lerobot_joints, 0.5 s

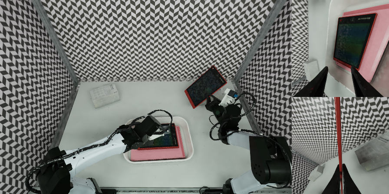R joints 0 91 34 55 -13 40, 444 -269 199, 98 21 -4, 13 -75 -64, 5. L joints -53 81 60 -36 -20 35, 259 55 144, 56 -19 -81, -83 -20 -52, 53. Camera -111 49 882, 63 2 -78, 1 -100 -2
{"right_j1.pos": -0.1, "right_j2.pos": 90.8, "right_j3.pos": 33.6, "right_j4.pos": 55.2, "right_j5.pos": -12.8, "right_j6.pos": 40.1, "right_grip.pos": 5, "left_j1.pos": -52.6, "left_j2.pos": 81.4, "left_j3.pos": 59.7, "left_j4.pos": -35.7, "left_j5.pos": -20.0, "left_j6.pos": 34.6, "left_grip.pos": 58}

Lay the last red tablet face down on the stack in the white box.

{"right_j1.pos": 13.3, "right_j2.pos": 75.3, "right_j3.pos": 30.0, "right_j4.pos": 43.0, "right_j5.pos": 4.3, "right_j6.pos": 12.9, "right_grip.pos": 0, "left_j1.pos": -46.7, "left_j2.pos": 71.6, "left_j3.pos": 53.9, "left_j4.pos": -36.3, "left_j5.pos": -20.6, "left_j6.pos": 30.6, "left_grip.pos": 59}
